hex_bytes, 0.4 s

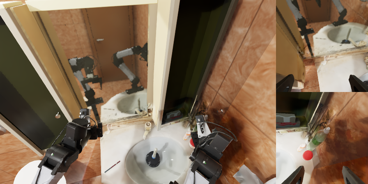R 316 568 288, 41 53 74, 86 -49 -13, 64. L -246 578 342, -3 54 84, 100 1 3, 92. Camera 895, -1 71 71, 100 1 0

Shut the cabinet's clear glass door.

79E9AC76E77F9F64E857F800800800800800800000
